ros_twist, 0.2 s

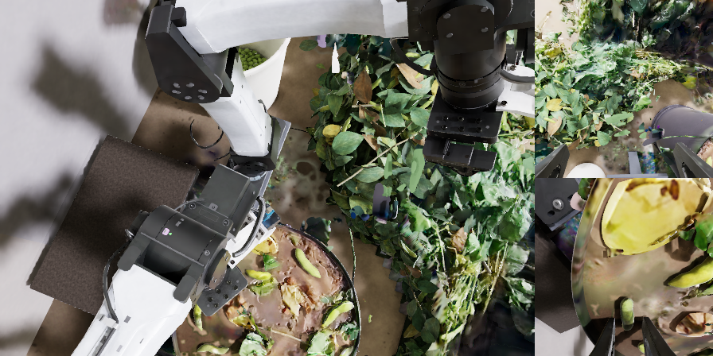R 28 20 331, 0 -4 -100, 87 -50 2, 26. L 277 277 494, 45 0 -89, -1 -100 0, 95. Camera 119 20 962, -10 25 -96, 94 35 -1

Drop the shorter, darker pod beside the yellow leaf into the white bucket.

right_twist: {linear: {x: 0.000, y: 0.000, z: 0.000}, angular: {x: 0.00, y: -0.02, z: 0.00}}
right_gripper: {position: 0.026}
left_twist: {linear: {x: 0.000, y: 0.000, z: 0.000}, angular: {x: 0.00, y: 0.00, z: 0.00}}
left_gripper: {position: 0.095}
